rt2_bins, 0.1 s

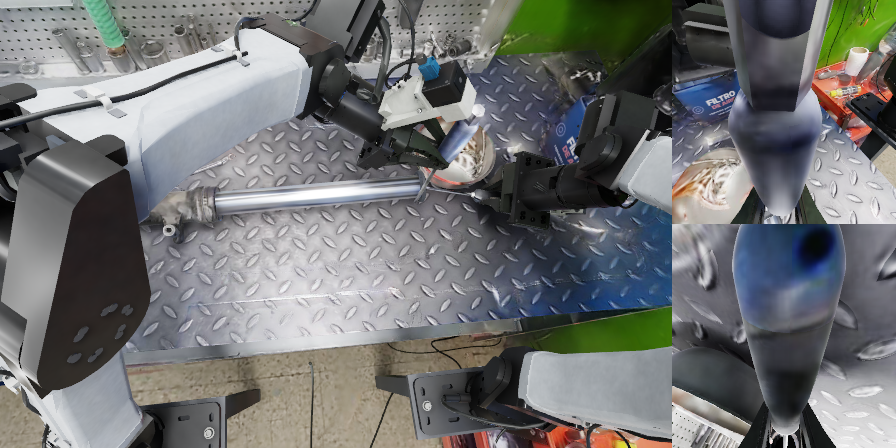R 290 -298 37, 37 26 -89, -92 22 -32, 21. L 286 -171 179, -35 -86 -38, -91 41 -9, 21. Camera 59 0 552, 37 -8 -93, -10 -99 5

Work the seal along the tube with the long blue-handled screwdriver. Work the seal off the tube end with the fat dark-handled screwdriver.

0 128 128 128 128 128 128 255 129 125 129 127 127 127 255
